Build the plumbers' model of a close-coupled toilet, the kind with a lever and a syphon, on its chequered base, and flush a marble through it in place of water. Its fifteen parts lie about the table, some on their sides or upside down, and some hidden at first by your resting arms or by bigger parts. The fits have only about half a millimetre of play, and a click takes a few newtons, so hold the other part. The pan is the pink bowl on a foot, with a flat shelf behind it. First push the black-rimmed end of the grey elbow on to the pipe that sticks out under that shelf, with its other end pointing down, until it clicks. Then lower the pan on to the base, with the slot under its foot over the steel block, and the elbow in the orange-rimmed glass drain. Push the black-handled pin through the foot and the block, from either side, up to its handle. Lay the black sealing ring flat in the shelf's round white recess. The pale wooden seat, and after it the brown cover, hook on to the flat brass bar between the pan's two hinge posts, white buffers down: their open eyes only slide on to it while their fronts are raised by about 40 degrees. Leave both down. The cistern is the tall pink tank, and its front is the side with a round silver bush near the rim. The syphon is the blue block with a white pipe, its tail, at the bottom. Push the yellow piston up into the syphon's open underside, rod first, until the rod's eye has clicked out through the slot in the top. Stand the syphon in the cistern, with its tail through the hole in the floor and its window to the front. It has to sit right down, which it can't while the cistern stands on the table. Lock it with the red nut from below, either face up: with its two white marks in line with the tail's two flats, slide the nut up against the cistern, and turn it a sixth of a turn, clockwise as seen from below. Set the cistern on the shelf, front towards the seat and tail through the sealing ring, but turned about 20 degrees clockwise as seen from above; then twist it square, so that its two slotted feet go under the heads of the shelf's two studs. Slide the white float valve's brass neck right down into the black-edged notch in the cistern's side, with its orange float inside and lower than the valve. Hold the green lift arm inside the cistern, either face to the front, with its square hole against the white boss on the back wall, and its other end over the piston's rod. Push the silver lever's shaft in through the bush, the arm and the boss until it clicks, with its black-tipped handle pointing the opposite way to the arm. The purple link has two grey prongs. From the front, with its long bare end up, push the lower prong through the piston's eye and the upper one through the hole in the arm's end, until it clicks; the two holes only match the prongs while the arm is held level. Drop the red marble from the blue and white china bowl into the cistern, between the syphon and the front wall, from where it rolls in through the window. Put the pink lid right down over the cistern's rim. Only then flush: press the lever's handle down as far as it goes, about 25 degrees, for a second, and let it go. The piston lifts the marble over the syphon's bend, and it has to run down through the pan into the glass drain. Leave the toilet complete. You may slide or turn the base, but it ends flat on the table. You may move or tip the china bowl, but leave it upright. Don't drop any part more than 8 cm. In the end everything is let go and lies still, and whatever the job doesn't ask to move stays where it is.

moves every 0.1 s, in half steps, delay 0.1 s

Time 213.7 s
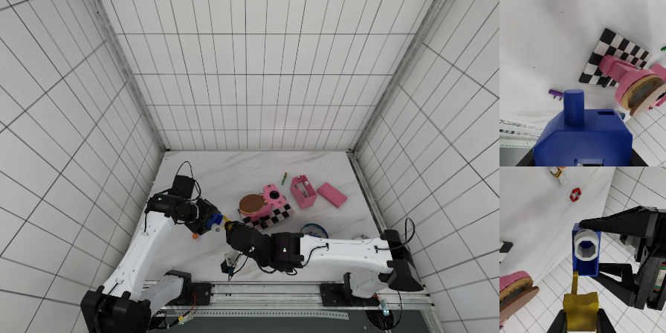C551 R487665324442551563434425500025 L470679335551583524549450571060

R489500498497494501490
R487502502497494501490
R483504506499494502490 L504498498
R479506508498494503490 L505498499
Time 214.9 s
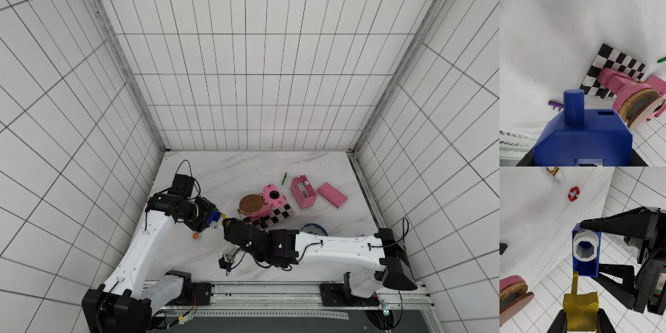C551 R484667327441551563434425499025 L467680338545585528549450572060

R467520513 L523490477494510487490
R464520509499498502490 L527488474495512485490
R465522507501500503490 L528488473494512483490
R465520507 L531486472494514483490
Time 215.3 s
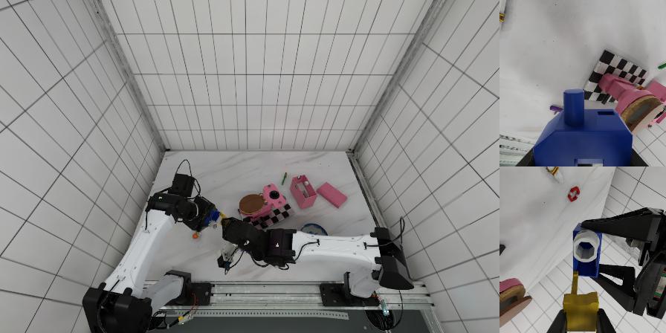C551 R483667328442550564434425499025 L466681339542586530549451572060

R469520505 L536486468493514480490
R472520504 L537486466491516480490
R473518502 L538486464492516479490
R474518501 L539486463492518479490
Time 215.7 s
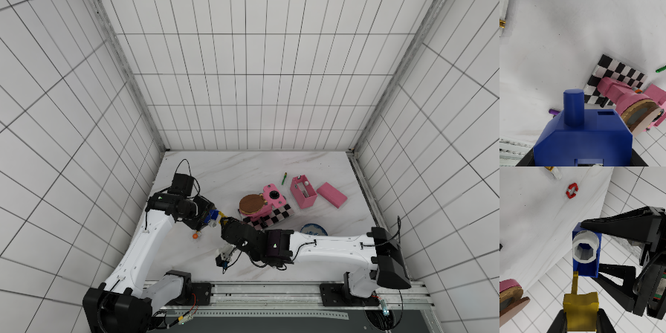C551 R482668329442549565434425499025 L465680340541586531548451572060

R474518501 L539486463492518479490
R474518501 L539486463492518479490
R474518501 L539486463492516479490
R474518501 L539486463492518479490
R485508498500498500490 L539486463492518479490
R497500493 L539486463492518479490
R501498491 L539486463492518479490
R504496486 L539486463492516479490
R505496484 L536488463491516480490
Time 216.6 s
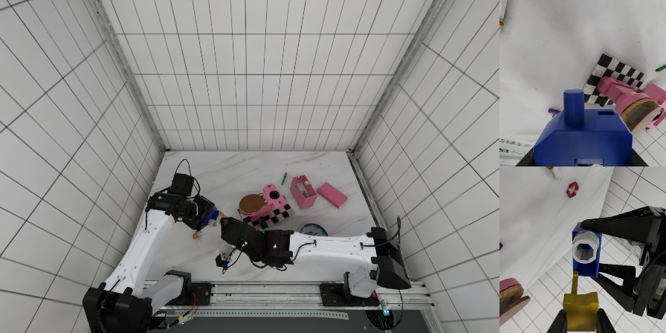C551 R483668328443549566434425498025 L465680340542585531548450572060

R504496486 L535488465492516481490
R500498488 L531488467493514484490
R498498492 L528488468493514484490
R496500491 L527490470493514484490
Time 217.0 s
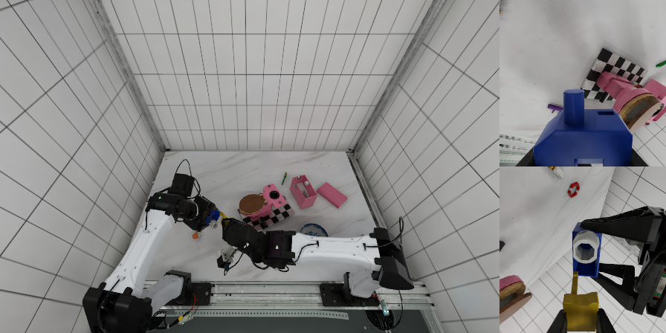C551 R484667328443549566434425498025 L467680339544585529548450572060

R495500492 L527490470495514485490
R496500491 L527490470495514485490
R496500491 L527490470494514487490
R495500492 L527490470494514487490
R501494479 L527490470495514485490
R503490472 L527490470495514485490
R504490470 L527490470494514487490
R506488471495498504490 L523490474496512488490
R505488473494496506490 L517492480496510491490
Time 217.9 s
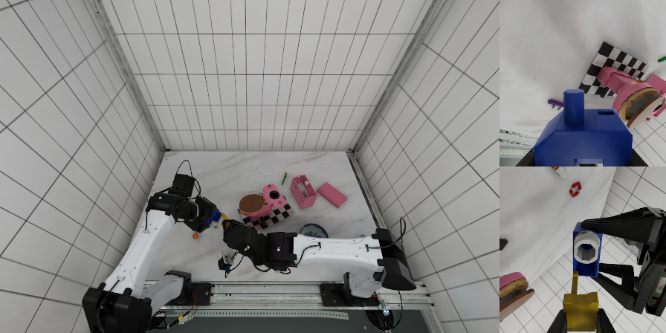C551 R485667326444549566433426498025 L468680337547584527548450572060

R505486473494496506490 L514492485498508492490
R504488474494496506490 L511494490500506493490
R499484474492494505490 L508494495
R498482473490492505490 L503496499
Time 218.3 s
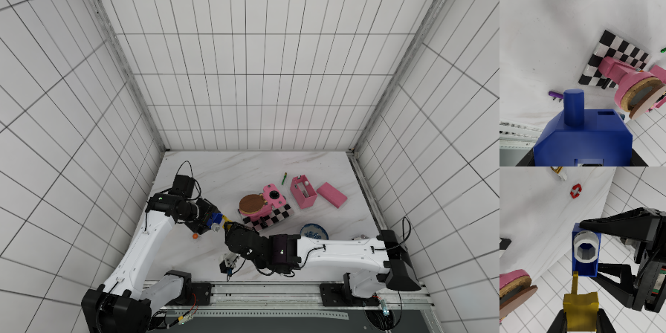C551 R486665324443550566433426498025 L470679335551583524549449571060

R496486476491492504490
R493488480491492504490
R491488483492494505490 L495502504
R491488483492494505490 L497502505
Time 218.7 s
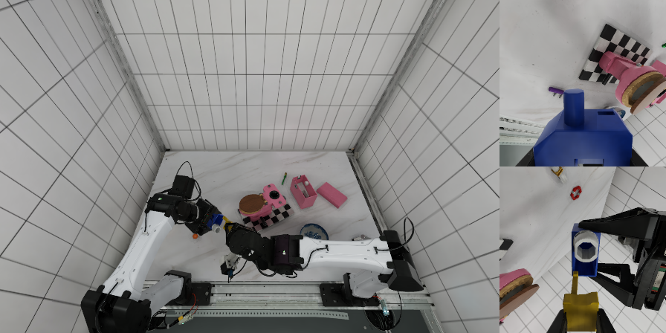C551 R487665323443550565433426499025 L471679334552582522549449571060

R491488483492494505490 L497502505
R491488483492494505490 L497502505
R492488486495494504490 L495502504
R495490490 L490504508501496505490
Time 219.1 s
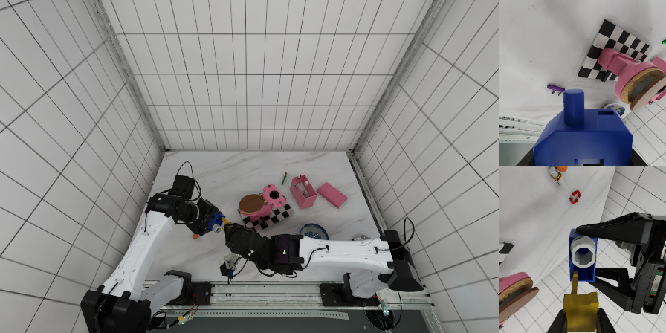C551 R486665321441551563434425499025 L472678333555581522549448570060

R499490495 L484508511501492510490
R500490496 L484510511501492510490
R503492499 L484510511501494510490
R503492502 L487508511500494507490
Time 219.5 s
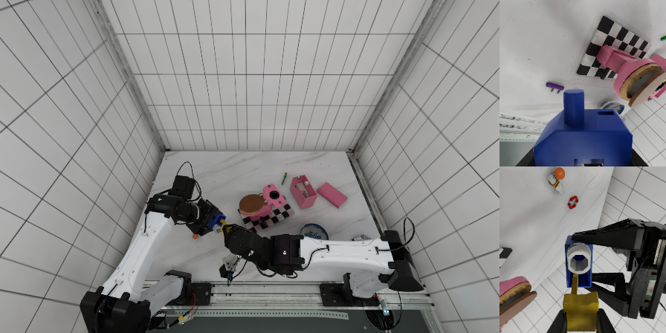C551 R485664320440552561434425499025 L472678333555581522549448570060

R503494502 L490506508500496504490
R503494502 L494504506
R502494504 L497502505
R502494504 L498500503
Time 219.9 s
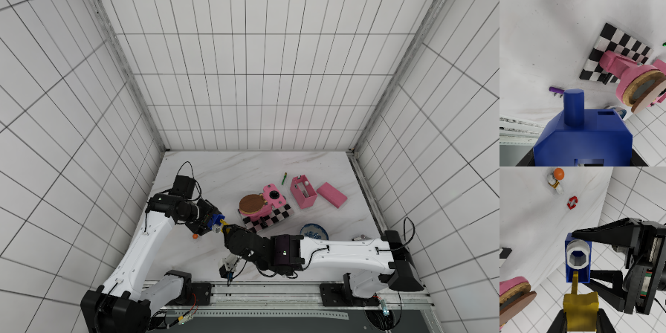C551 R485664320440552561434425499025 L471679334552582522550449570060

R502496504
hold
hold
hold
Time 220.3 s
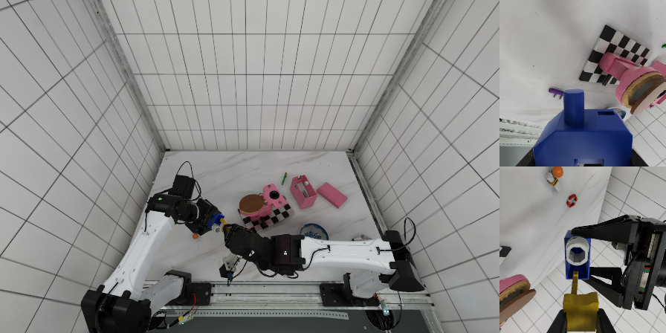C551 R486664320440551562435424499025 L471679334552582523549449571060

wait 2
R500502504
R499504509498500499490
R498504511
R496506511
R494508510
R493512512
R490514513
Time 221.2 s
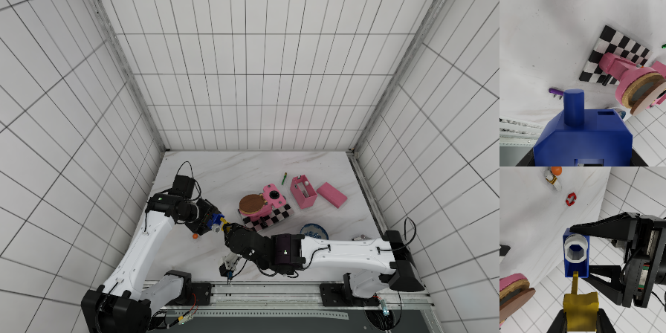C551 R486663321440551562435424499025 L471679334552582523549449571060

R487516513
R486518515
R484520516
R481522516497496498490
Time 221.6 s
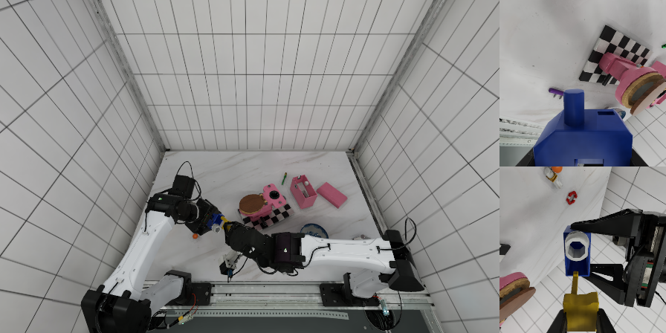C551 R486663322440551562435424500025 L471679334552582523549449571060

R480526518497494498490
R479528520498494496490
R479530520498496496490
R477532519 L502500497
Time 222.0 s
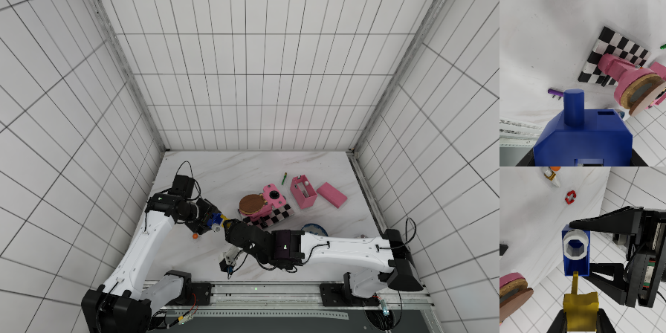C551 R486663324440551561435424500025 L470679335552582524549449571060

R478534517 L503500495
R479532515 L505498491
R482532515 L507498492
R482532515 L507498492
